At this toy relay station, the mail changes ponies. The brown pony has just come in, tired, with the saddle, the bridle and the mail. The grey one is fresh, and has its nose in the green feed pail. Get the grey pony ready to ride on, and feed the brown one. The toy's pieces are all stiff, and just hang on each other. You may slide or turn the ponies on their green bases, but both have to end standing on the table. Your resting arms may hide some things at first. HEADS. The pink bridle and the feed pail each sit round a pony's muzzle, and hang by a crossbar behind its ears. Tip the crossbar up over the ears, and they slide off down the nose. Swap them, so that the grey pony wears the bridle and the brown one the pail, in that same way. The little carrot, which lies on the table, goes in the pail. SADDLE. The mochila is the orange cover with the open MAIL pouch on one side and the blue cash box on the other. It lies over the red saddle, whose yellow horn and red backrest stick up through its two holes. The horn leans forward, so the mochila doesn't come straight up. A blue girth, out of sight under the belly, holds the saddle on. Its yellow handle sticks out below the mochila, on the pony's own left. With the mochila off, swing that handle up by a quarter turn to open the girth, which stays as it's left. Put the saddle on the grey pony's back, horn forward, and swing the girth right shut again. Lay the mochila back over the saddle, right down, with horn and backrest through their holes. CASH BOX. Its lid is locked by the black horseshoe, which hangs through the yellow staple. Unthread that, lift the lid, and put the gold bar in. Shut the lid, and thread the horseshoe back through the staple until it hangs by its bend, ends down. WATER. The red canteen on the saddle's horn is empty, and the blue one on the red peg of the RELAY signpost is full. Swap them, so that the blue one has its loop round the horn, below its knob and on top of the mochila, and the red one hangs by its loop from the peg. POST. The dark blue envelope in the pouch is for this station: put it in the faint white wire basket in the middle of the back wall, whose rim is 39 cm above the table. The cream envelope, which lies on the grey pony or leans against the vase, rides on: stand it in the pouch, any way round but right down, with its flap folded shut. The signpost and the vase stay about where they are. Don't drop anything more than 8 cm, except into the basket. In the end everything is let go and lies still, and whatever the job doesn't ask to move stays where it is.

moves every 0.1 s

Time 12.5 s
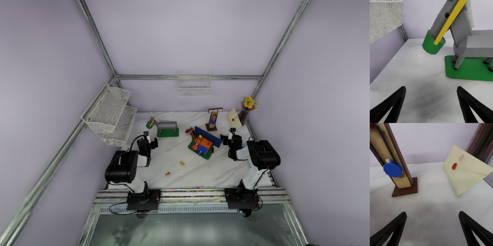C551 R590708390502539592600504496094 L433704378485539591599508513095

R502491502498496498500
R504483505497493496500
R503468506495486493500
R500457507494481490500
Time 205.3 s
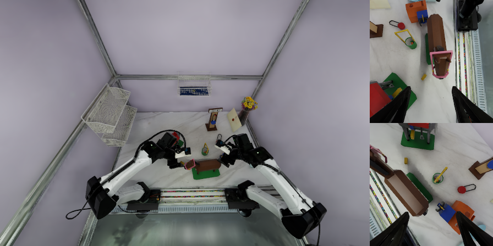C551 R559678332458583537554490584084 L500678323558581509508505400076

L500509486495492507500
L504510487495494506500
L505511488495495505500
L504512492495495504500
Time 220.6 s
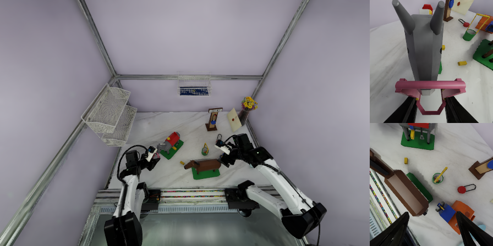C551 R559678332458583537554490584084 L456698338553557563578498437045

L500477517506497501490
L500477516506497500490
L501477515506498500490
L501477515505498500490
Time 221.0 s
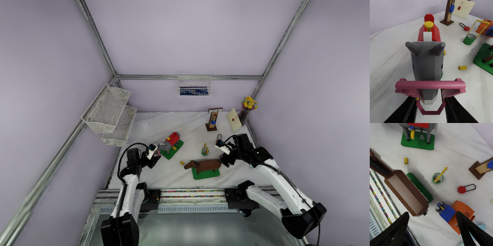C551 R559678332458583537554490584084 L458695340552555565578498438045

L502477514503499501490
L501478512501498502490
L501480511498498504490
L500485508495498506490
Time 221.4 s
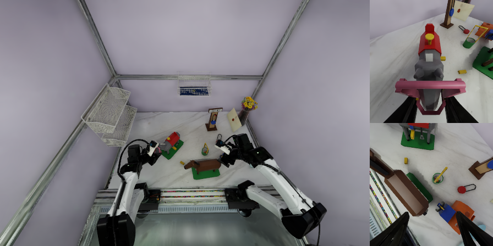C551 R559678332458583537554490584084 L459690343552556564578500438045

L499491505491498508490
L497496503490498510490
L496498501489498511490
L495500499488498511490
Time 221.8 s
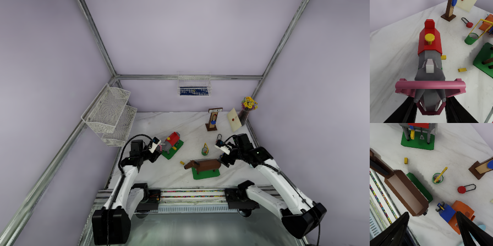C551 R559678332458583537554490584084 L460690345547567558578499437045

L494501498488498511490
L494502498488498511490
L494503498488498511490
L494504498488498511490
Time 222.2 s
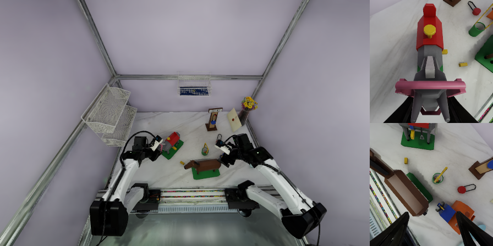C551 R559678332458583537554490584084 L460691344540578549578499438045

L494506497489498511490
L493508497489498510490
L494508497491499508490
L494507497494499506490
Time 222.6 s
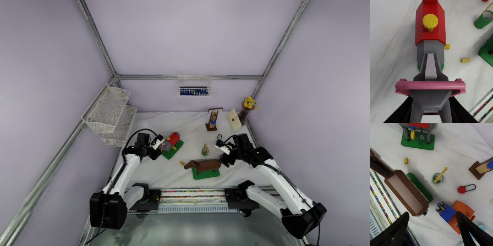C551 R559678332458583537554490584084 L459692344533585542578499438045

L495506496497499504490
L497504497499499503490
L498503497
L498503497
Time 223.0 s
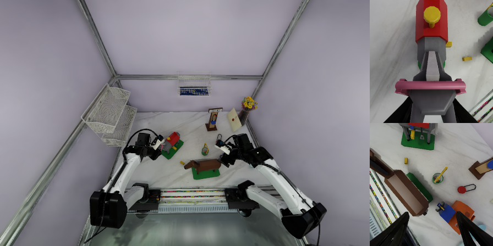C551 R559678332458583537554490584084 L459693344531586541579500439045

L498502497
L498502497
L498502497
L499502498
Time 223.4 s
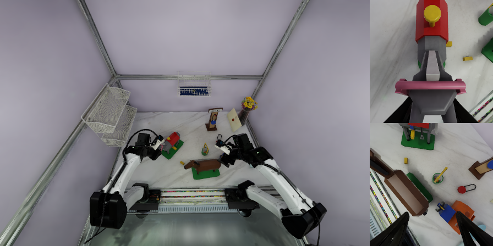C551 R559678332458583537554490584084 L458693344531586541579501439045

L499502498
L499501498
L499501498
L500501498
L500501498
L500501498
L500501498
L500501498
L500501498
L500501498
L500501498
L500501498
L500501498
hold
L500501498
L500501498
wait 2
L500501498499500500521
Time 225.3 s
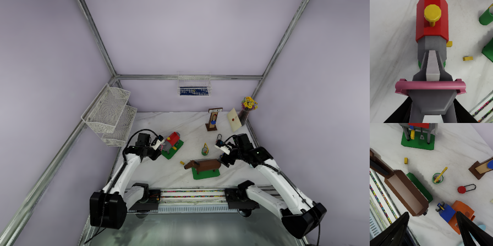C551 R559678332458583537554490584084 L458693344531586541579501439045

L499501499499500500521
L500501499499500500519
L501495507503501499500
L501493511505501499500
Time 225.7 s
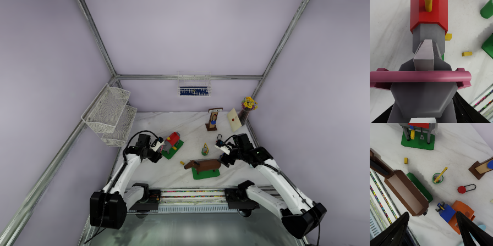C551 R559678332458583537554490584084 L458695340529588536579499439064

L502492511505501499500
L502493511505501499500
L502493510505501499500
L502493509504501499500
L502494506503501499500
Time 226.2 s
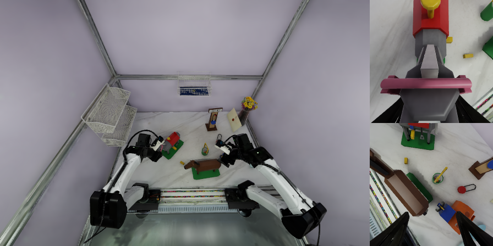C551 R559678332458583537554490584084 L458694342530587539579500439064

L502495504
L501498501
hold
hold
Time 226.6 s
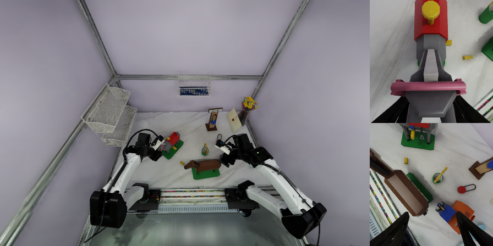C551 R559678332458583537554490584084 L459693343531586540579501438064

hold
hold
R510505505500503503500 L497494496
R521510511500507506500 L495488493
R529513519501510508500 L492481490
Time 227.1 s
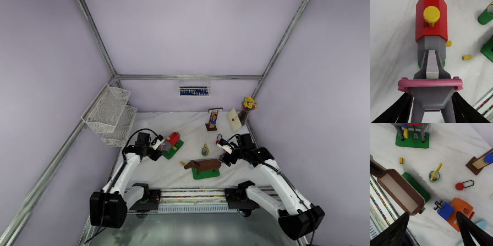C551 R565680335460583540561492579084 L458691344531586541579501438064

R527512523503510510500 L491478486
R523509526505508510500 L491479483
R521508530506508511460 L494488484497500500500
R520507533507509511460 L497497486496500500500
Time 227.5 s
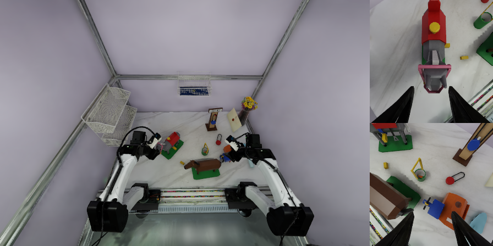C551 R575684342460578548574497568056 L456684342531585543579503438064

R520507535508510511465 L499503488496500500500
R519506538508510510486 L499503491496500500500
R519504541509511510493 L499502492
R519503544508512511500 L499502493
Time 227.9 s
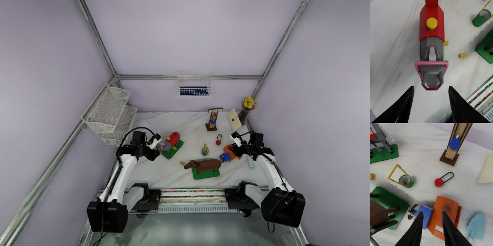C551 R583688353460573556582501557032 L456684340531586541579501438064

R513501532507509508500 L499501495
R513498533507509508500 L499500497
R515496536508510509500
R520498542507512510500
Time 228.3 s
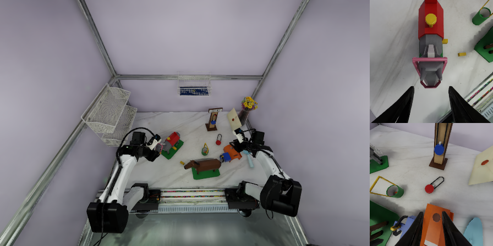C551 R589690363462568563588504548032 L455685339531587539579500438064

R517497536506511508500
R518492538507511509500
R522488541508512509500
R528489546508513511500
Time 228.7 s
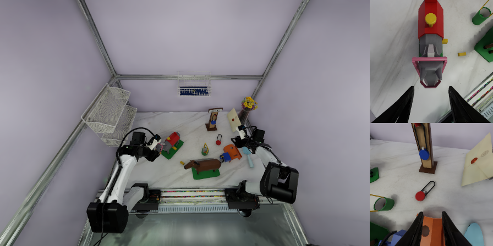C551 R595692372465564568592511537032 L455685339531587539579500438064

R521490536507510508500
R522489535507510509500
R524487535507510510500
R531489540507512512500
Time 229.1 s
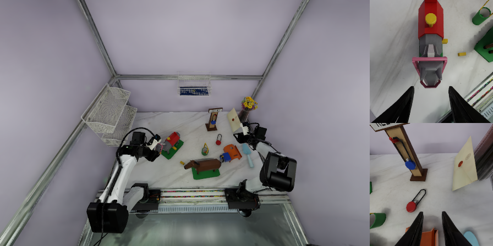C551 R602692382468559574595519526032 L455685339531587539579500438064

R524490531506509509500
R524491530506509510500
R526490531506509511500
R532490534506510512500
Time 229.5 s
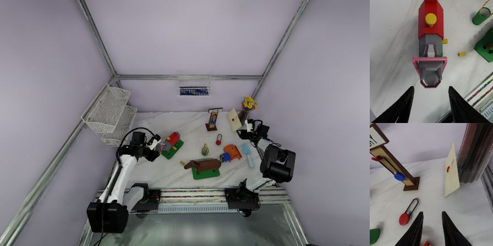C551 R611693390471555579595528516032 L455685339531587539579500438064

R526492528505508510500
R520492525505507508500
R515492524505505507500
R515493523505505506500
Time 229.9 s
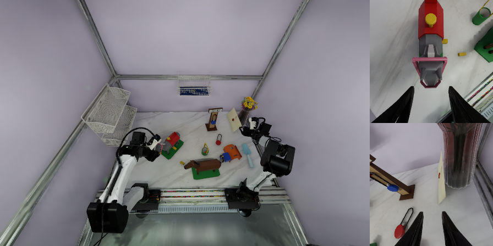C551 R617693397473551582593535510032 L455685339531587539579500438064

R515494521504505505500
R513495517504504504500
R511494516504503503500
R511495514503503503500
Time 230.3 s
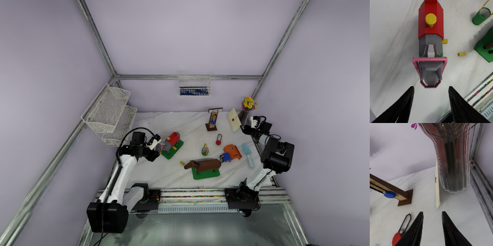C551 R620693401474549583592539506032 L455685339531587539579500438064

R510495513503502503500
R510495513503502502500
R509496513503502502500
R507497510503502502500
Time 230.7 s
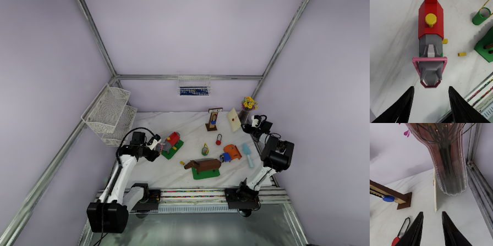C551 R622693403474548584591541504032 L455685339531587539579500438064

R506497508503501501500
R505496506
R504496506
R504496506
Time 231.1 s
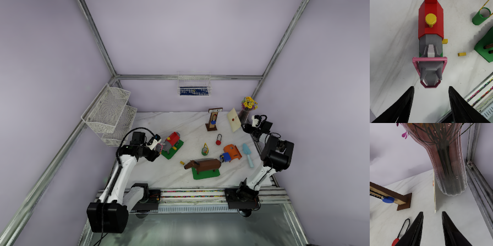C551 R622693403475547584591541504032 L455685339531587539579500438064

R504497506
R503497505
R502498503
R501498501
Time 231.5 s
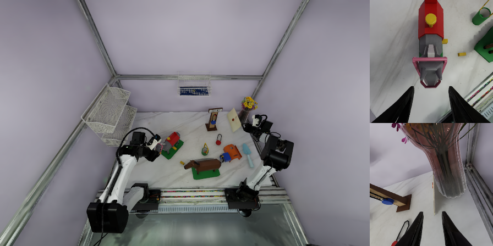C551 R623692405475546585591541505032 L455685339531587539579500438064

hold
hold
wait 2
R497504508500501499500
R495508517500501498500
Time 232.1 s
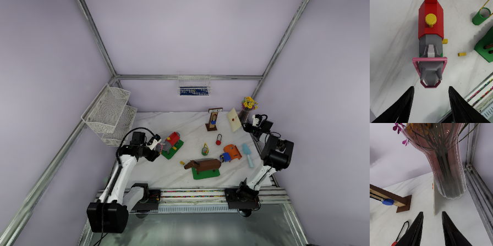C551 R624692406475545586591541505032 L455685339531587539579500438064

R494512524500502497500
R493514528500502496500
R493512526501502497500
R496509523501503497500
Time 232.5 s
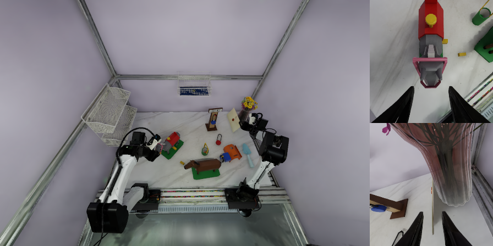C551 R622697413476546586592540505032 L455685339531587540579500438064

R497507518501503498500
R497504512
R496503511
R496503510
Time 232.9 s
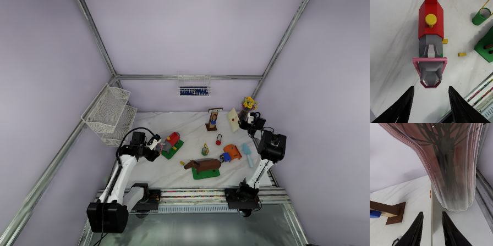C551 R622698417478545586592539503032 L455685339531587540579500438064

R496504511
R495506510
R495506508
R498505505
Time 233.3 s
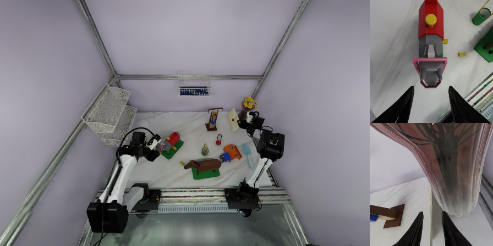C551 R621699420478545586592539503032 L455685339531587540579500438064

R501502502
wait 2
R498501501
R498502501
R500502501
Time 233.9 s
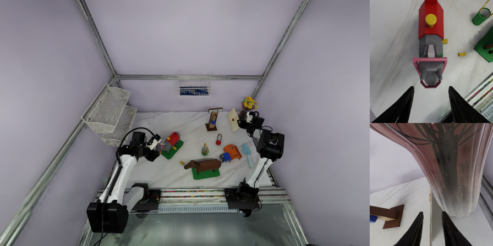C551 R622699420478545587592539503032 L455685339531587540579500438064

hold
R500501501500500500468
R499501501500500500468
R499501500500500500487
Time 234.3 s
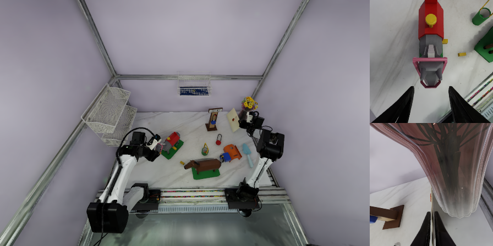C551 R621699420478545587592539503005 L455685339531587540579500438064

R500502499499501500495
R500502499499500500495
R500502499499500500495
R500502499
R500502499
R500502499
R500502499
R500502499
R500502499
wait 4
R500502499
hold
hold
hold
R497492499
R493483499500500500495
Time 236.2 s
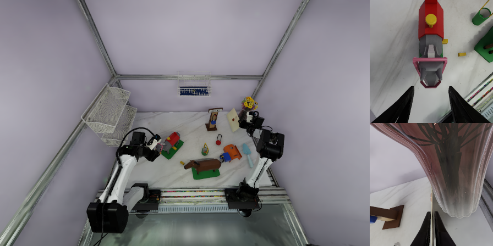C551 R621699420478545587592538503005 L455685339531586540579500438064

R491477499
R488472498
R486467498
R486464498
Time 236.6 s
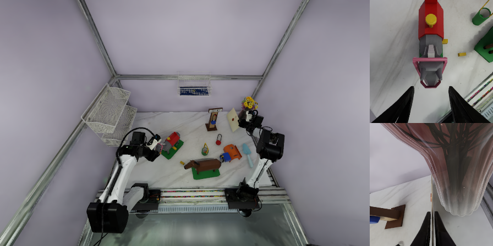C551 R619697420479548585593538501005 L455685339531586540579500438064

R486462491503499500495
R485460484504498499495
R488460472505497497495
R490464461505496495495
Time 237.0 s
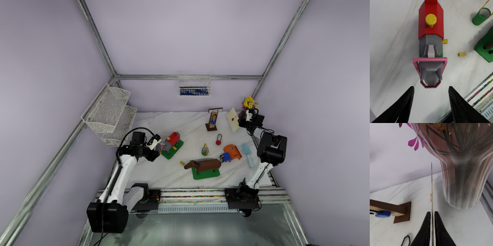C551 R616691414479550584593537501005 L455685339531586540579500438064

R493469456505495494495
R494473454505494493495
R497475454506493492495
R496477453506492491495
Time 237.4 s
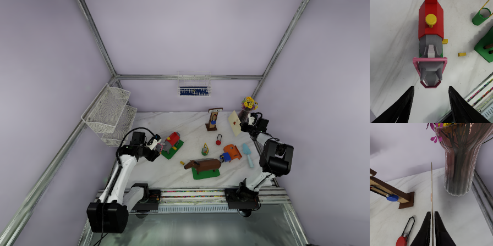C551 R615686400480551584595530504005 L455685339531586540579500438064

R495480466506492493495
R494481465506491492495
R493483462507490491495
R492484454506490490495
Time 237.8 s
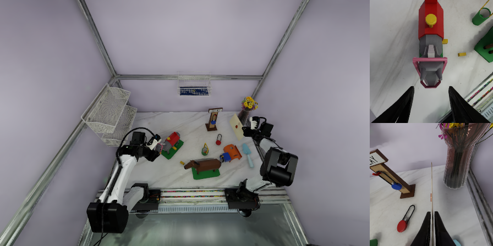C551 R615684388480552583597523509005 L455685339531586540579500438064

R493483465507491492495
R491481466507491492495
R490483463506490492495
R488485454505490492495
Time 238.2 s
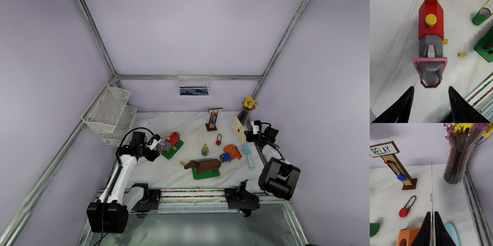C551 R615681377480551583598514515005 L455685339531586540579500438064

R489485464506491494495
R486487464506492494495
R485490462504492495495
R484490454504493495495
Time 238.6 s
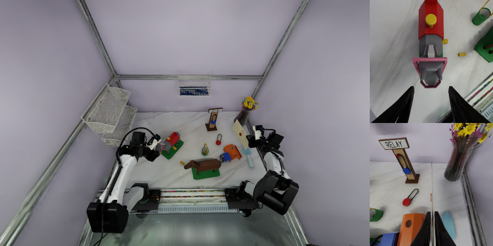C551 R613678366481551584598506519005 L455685339531586540579500438064

R486488465504494497495
R484492464504494498495
R483497461502494499495
R483498454502495499495
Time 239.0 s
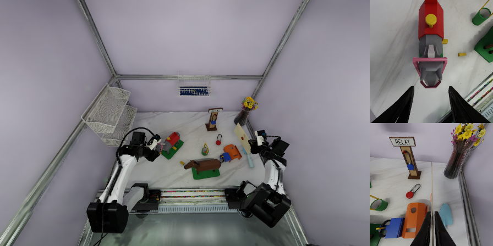C551 R612675354483550585598500520005 L455685339531586540579500438064

R483496464503494499495
R481501467503493500495
R481508469502493502495
R482510469502495502495
